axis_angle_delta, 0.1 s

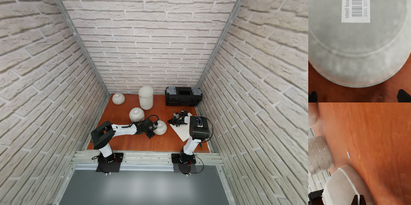R 329 -208 33, 26 81 -53, -26 -47 -84, 2. L 228 -34 33, 28 -46 -84, -85 -52 0, 93. Camera -112 -50 877, 64 0 -77, 1 -100 1

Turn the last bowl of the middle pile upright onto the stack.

right position: -0.7 1.0 -1.4; rotation: -0.35 0.81 -0.47 0.6; gripper: 0.1
left position: 0.4 -0.5 -1.2; rotation: -0.75 -0.66 -0.01 0.2; gripper: 9.3
